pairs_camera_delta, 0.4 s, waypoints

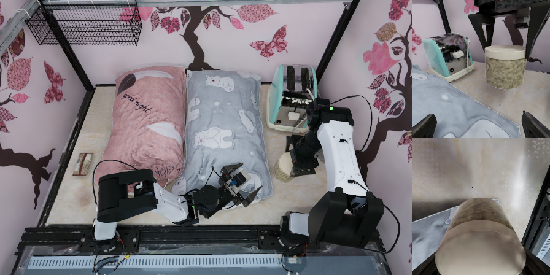R 278 84 778, -15 53 83, 0 84 -54, 81. L 143 130 791, 80 -49 34, 59 73 -34, 93. Camera 869, -2 -57 -82

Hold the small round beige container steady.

R: position x=-18 y=+4 z=-3 rotation rx=-1.0 ry=+3.0 rz=+10.2 grip=-40 | L: position x=+33 y=+24 z=-4 rotation rx=+6.8 ry=+4.1 rz=-2.6 grip=+1
